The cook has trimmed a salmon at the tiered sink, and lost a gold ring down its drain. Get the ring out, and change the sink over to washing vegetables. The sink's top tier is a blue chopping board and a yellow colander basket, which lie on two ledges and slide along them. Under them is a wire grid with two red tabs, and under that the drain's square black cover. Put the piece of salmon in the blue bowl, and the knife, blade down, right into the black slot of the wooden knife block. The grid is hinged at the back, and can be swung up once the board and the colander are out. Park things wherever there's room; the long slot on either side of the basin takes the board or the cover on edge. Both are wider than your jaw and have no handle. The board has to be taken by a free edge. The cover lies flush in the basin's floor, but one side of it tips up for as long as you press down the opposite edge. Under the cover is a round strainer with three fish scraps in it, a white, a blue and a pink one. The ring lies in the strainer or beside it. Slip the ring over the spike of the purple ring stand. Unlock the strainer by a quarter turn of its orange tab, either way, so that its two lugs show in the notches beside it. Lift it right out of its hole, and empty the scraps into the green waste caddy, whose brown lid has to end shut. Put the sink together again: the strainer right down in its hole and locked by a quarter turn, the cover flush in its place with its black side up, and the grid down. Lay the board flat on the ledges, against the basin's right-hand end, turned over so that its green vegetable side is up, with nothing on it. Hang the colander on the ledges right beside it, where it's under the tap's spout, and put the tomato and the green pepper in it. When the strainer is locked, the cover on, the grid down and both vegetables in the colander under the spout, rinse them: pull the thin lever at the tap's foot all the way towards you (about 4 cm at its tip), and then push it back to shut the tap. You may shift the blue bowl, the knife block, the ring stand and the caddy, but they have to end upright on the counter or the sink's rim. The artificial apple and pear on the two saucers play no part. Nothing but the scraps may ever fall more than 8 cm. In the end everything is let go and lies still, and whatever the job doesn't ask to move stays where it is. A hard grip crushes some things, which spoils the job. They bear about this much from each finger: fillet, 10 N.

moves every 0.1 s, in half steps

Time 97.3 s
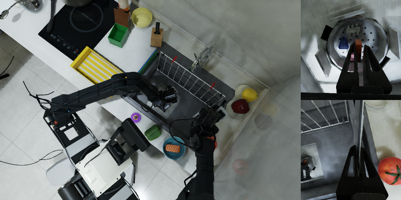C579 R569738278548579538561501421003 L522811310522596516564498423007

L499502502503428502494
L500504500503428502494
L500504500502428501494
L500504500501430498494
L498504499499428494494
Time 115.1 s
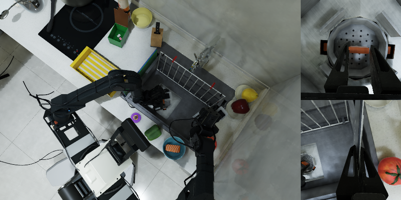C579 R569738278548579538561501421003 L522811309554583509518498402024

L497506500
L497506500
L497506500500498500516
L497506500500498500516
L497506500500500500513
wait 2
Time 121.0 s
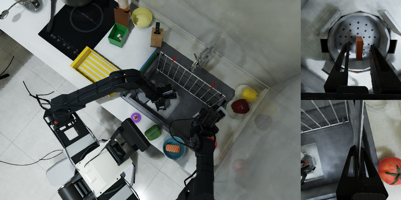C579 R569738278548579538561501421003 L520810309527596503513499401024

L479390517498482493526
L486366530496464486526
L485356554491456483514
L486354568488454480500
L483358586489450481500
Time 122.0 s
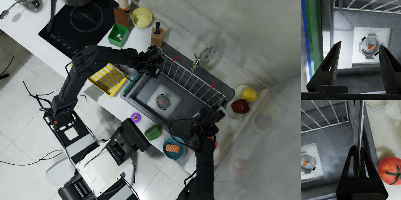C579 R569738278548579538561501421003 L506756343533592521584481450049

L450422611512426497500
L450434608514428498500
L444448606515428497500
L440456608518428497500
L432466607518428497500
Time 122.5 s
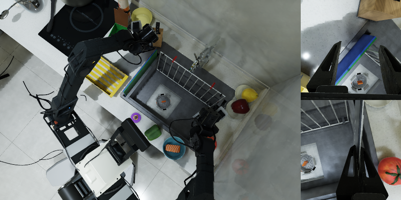C579 R569738278548579538561501421003 L492740370513587548597479511049

L431472609521430496500
L427476611522430495500
L427480611522430492500
L436484597522440492500
L447492583519452492500
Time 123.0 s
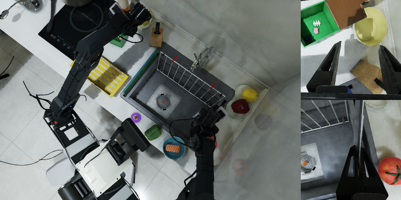C579 R569738278548579538561501421003 L475732395487576564573464558049

L471504546510474497500
L489510520503492502500
L500512503
L502506501
hold
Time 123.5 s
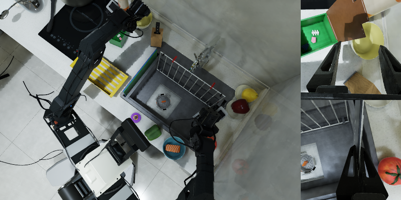C579 R569738278548579538561501421003 L472733399482574565568462562049

hold
hold
hold
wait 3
L496522517
L490544535
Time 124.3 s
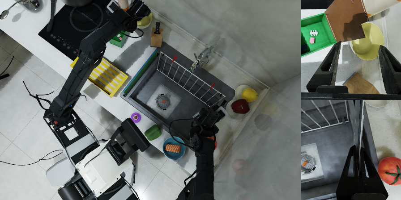C579 R569738278548579538561501421003 L472735401483574565568462562049

L481560546
L478562547
L486540530499498502486
L493518512499500502486
L499504504498500499492
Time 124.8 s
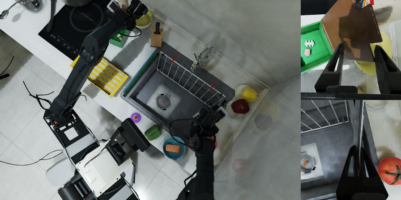C579 R569738278548579538561501421003 L470745408481575564569464563037

L499496502
L498496503
hold
L487500477516486490500
L476498453532472479500
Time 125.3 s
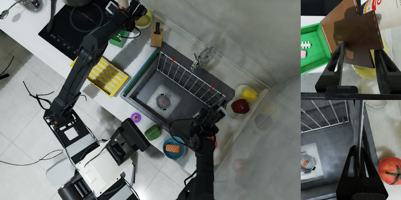C579 R569738278548579538561501421003 L468746407480570568562455565037

L472502426540470473500
L471502421546470468500
L473518425550470463500
L475534432547474463500
L483544448539480467500
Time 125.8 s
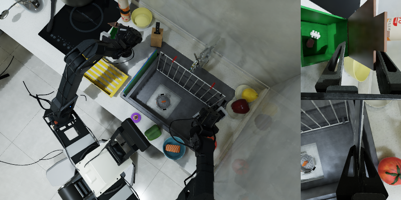C579 R569738278548579538561501421003 L462749393476547585529420553037

L487548462534484471500
L496534479518492484500
L499524489
L510502472
L518490448
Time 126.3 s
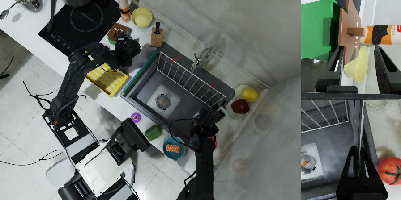C579 R569738278548579538561501421003 L460755386474537589514410541037

L524488435
L523486436
L516490461
L507494485
L501496496
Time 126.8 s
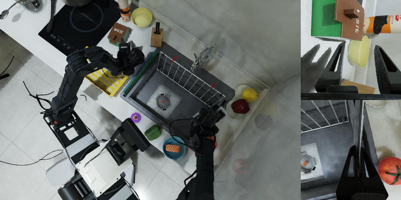C579 R569738278548579538561501421003 L464753376475538589514410542037

hold
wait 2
R474522510501498511498 L530492488490516515492
R449544519501494524498 L560486476481534533492
R420572536510482539498 L585478468477546538495
R405588549519472546498 L591476463477552538500
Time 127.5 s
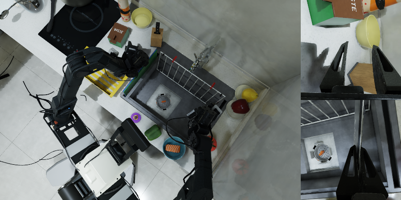C579 R558746284527583548566520428003 L475751371486544589547424545030

R405594552521470547498 L592476461477554538500
R412594553521472547498 L591476463480554538500
R412596555522474546498 L591476463483556538500
R412598555522476546498 L590478461483558538500
R422588543519478541498 L590482461486560537500
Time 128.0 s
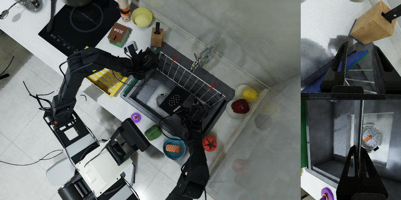C579 R535765299479570568564562455003 L496745362511558581588457519030

R437576534516482531498 L590484461489560537500
R466546517508492516498 L588486460490560535500
R489522504 L586488459490562535500
L586488459492564532500
R502494504 L588488457495564532500
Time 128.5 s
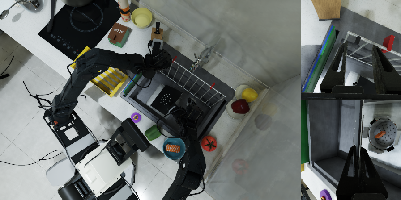C579 R528775301468565569560570461003 L517740353531570564594489467030

R500494503 L580492461497560526500
R500494503 L574496465498556522500
R502494501 L543504478498530512500
R502496501 L519508489499508502500
R502496501 L505510494
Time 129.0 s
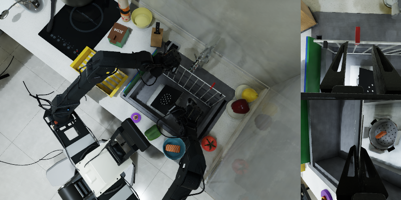C579 R528774301468565569560570461003 L528739348540575553581500441030

L504506495
L504504495
L504504495
L502502497
hold
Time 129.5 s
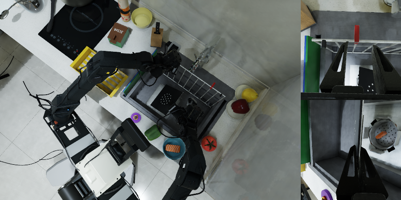C579 R529774301468565569560570461003 L528739347540575553580500440030

hold
R489516507
R480532515
R478546515
R471552510
R478548505
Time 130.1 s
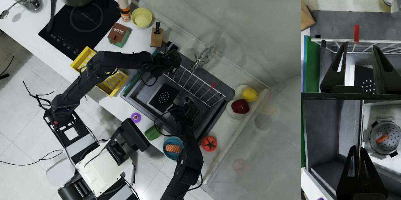C579 R526780304468564570559571462003 L528739347540575553580500440030

R485540503
R487524494
R483514486
R491514495491498505498
R498522506483498512498
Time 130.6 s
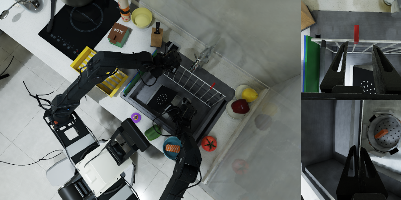C579 R524784304467566567558571459003 L528739347540575553580500440030

R500530516488500508498
R496540515493500502498
R493534505
R496522499
R498510496498500499522
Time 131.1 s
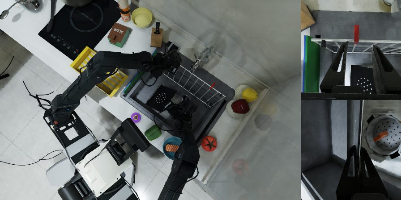C579 R523789307465567565556571457006 L528739347540575553580500440030

R501504498500500500522
R500506497497500500514
R497510495
R498508496
R500506497
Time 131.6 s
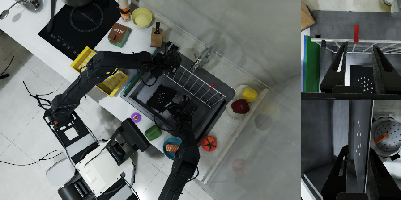C579 R524788307465567565556571457023 L528739347540575553580500440030

R497506498
R514514486
R530522475
R539532470
R535536472
R525540479
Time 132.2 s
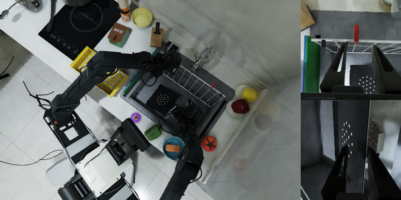C579 R531794302466567565556571456023 L528739347540575553580500440030

R519546482
R514540483
R515530481
R518514481
R522504482
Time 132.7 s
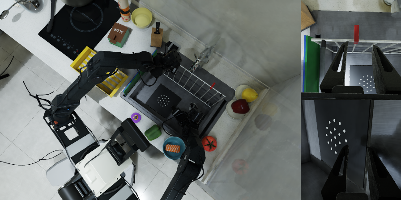C579 R535801298465568565555571456023 L528739347540575553580500440030

R516500490
R508496496
hold
hold
hold
hold
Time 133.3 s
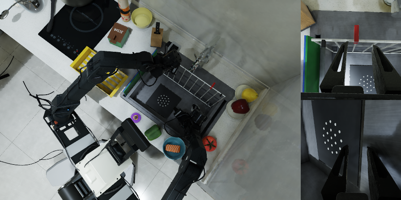C579 R538801297466568565556570456023 L528739347540575553580500440030

hold
hold
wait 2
R503466487 L513524516
R507432475 L525546533
R516396461503498492500 L529566544
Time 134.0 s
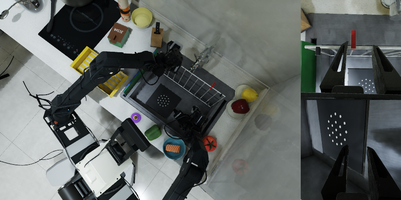C579 R537794293464569563556570456023 L531743350541575552580498439030

R523378449505496484500 L528572545
R525378423503496477500 L517548527500498503493
R529382406502496471500 L506524512500498503493
R526390393504498470500 L501506506500500500486
R525394392505500468500 L501498506500498500486
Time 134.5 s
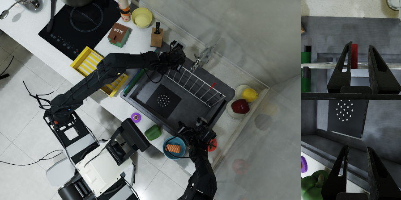C579 R541769272476574563572557461023 L534751354540576552580499440017

R521396387505502468500 L499498504500498500488
R520396385506506467500 L499496504501500498491
R518398384509508463500 L500498503501500498493
R515400384510508462500 L502498501498500499494
R515400382513512462500 L502500501500500500495
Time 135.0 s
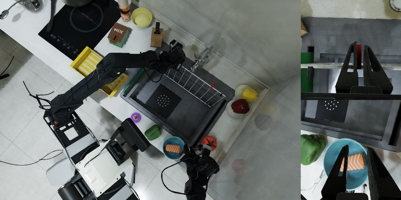C579 R545750247497575566584538460023 L534751355539576553580500440008

R515400382516514461500 L501500498500500500495
R519402380515516456500
R522404379513518452500
R518418397505520455500
R520432414498524458500
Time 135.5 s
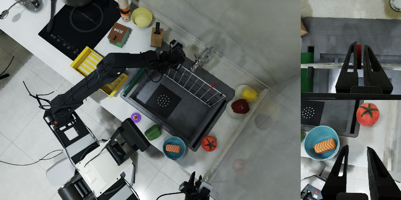C579 R550727217534563569587507451023 L534751355539576553580500440008

R511460455499514476500
R508486481499508489500
hold
hold
hold
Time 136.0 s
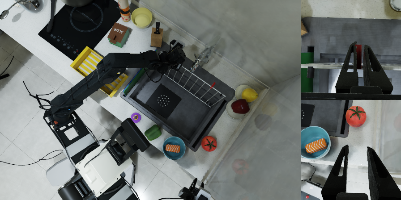C579 R551724213542561567585500447023 L534751355539576553580500440008

L481496472493500505493
L460492445486500512493
L442496418479502517493
L434502409476504517493
L431512407475504518493
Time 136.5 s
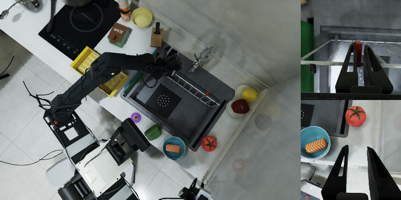C579 R551724213542561567585500447023 L524751342532584543581499442008

L431518407475504518493
L436530410477504520493
L436540410474504520493
L438552415474504520493
L438560417474504520493
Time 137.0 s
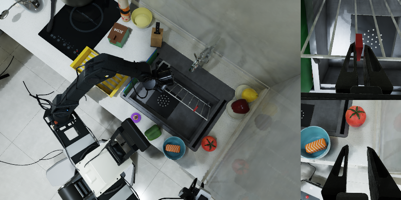C579 R551724213542561567585500447023 L510759323520594527581499442008

L443574421474504520493
L446580426474504520493
L450590435473502522493
L453598440473500522493
L461608449473500522493
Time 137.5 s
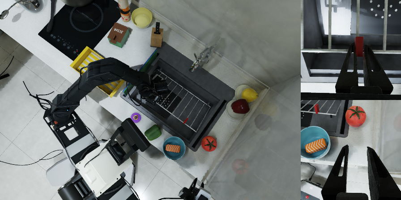C579 R551724213542561567585500447023 L500777309507599508580499440008

L465612454473500522493
L473606463477500520493
L478598473482500516493
L485584480486500512493
L490572484488500508493
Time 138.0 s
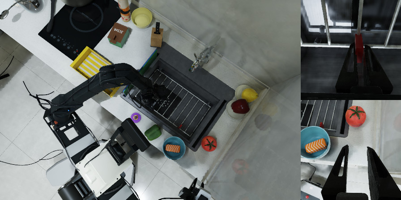C579 R551724213542561567585500447023 L496796304496600495580500440008

L492546491492500507493
L495524493495500503493
L497512495496500502525
L498510496496500502525
L494510498500500503518
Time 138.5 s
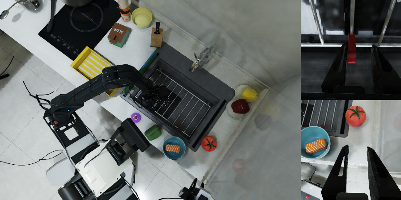C579 R551724213542561567585500447023 L497800302496599490580497440029

L487510500
L486510502
L486510502
L486510502
L486510502
L486510502
L486510502
L486510502
L486510502
L486510502
L486510502
L486510502
L486510502
L486510502
L486510502
L486510502
L486510502
L486484502
L486458502
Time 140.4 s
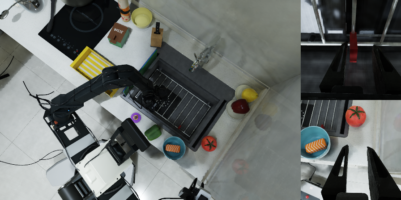C579 R551724213542561567585500447023 L495799302494599491580500440031

L493422502
L508396506
L514382527507502488500
L511378544514504483500
L503374567520502478500
